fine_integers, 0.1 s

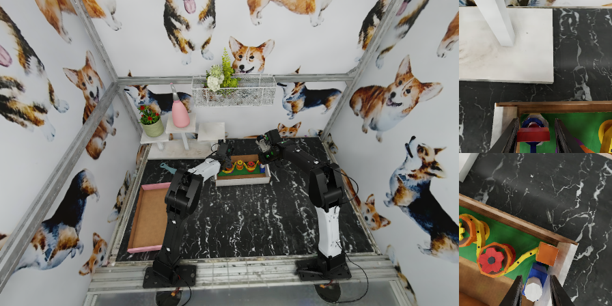R 515 -127 90, 45 22 -87, 43 -90 -1, 28. L 538 97 61, 68 0 -73, 0 -100 0, 36. Camera -121 78 895, 65 -3 -76, -4 -100 0
51467,-12702,9026,-28499,-6360,-7608,2803,53812,9678,6111,-29206,44,-11546,3648

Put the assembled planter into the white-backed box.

47292,-13410,10121,-29057,-6594,-6128,2726,52905,10046,7721,-29152,-209,-11541,3570
